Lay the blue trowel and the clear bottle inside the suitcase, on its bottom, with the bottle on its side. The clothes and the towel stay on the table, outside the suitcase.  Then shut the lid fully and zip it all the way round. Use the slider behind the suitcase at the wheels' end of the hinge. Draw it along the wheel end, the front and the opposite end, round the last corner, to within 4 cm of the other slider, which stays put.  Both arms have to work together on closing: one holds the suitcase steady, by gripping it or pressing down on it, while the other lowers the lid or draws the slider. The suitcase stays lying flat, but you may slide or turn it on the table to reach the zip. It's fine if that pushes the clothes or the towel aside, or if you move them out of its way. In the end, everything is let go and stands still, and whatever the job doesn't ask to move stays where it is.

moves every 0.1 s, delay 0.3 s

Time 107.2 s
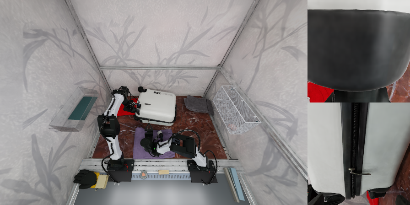C550 R487695349499508600499600492083 L450682382525596511480516403044

R505505500500503497500 L501502514506501500490
R505505500500503497500 L500502512505501500490
R505505500500503497500 L500502510504500500490
R504505500500502497500 L500502508
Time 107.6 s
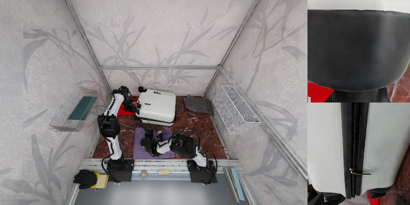C550 R487695349499508600499600492083 L450682383525596512479517404044

R503505500500502497500 L500502507
R502504499 L500502507
R501503500 L500502507
R501502500 L500503506
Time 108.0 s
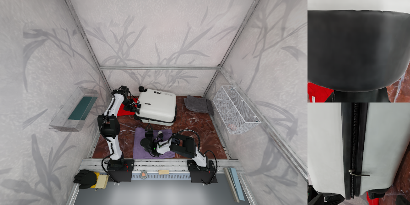C550 R488695349501507600500600493083 L450682384526596513478519404044

R500502499 L500502506
R500502499 L500503506
R500502500 L500502506
R500502500 L500502506
